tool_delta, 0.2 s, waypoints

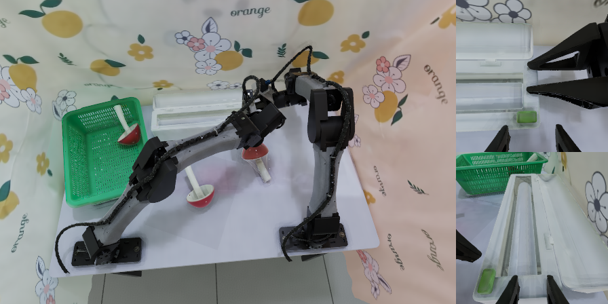R 69 779 574, -94 34 -4, -4 1 100, 29. L 65 767 510, -2 68 73, 100 -6 7, 46. Camera 868, 0 89 46, 100 0 0

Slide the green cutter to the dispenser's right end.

R489499502501494500499 L515491485500501499499
